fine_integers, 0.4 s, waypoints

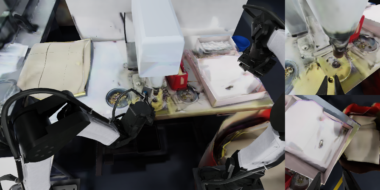R 339 -452 189, 22 -35 -91, -82 -57 2, 34. L 309 -58 68, 81 -44 -40, -48 -88 0, 10. Camera -112 12 716, 58 -6 -81, -9 -100 1
33943,-45160,18907,25513,-13294,5448,3386,30944,-5817,6824,23452,-5997,15454,1020

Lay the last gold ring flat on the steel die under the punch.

33943,-45154,18922,25515,-13292,5454,3418,32148,-7373,4341,24028,-4599,16299,566
